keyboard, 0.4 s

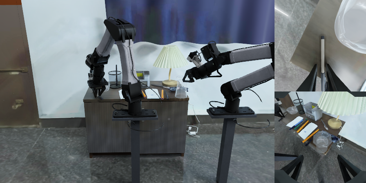R 283 390 1242, -50 58 64, 79 0 61, 92. L -234 504 1298, -15 96 26, 85 -1 52, 24. Camera 691, 0 35 94, 100 1 0

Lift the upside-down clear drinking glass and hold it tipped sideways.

L> a12 r14 w21 i1 j1
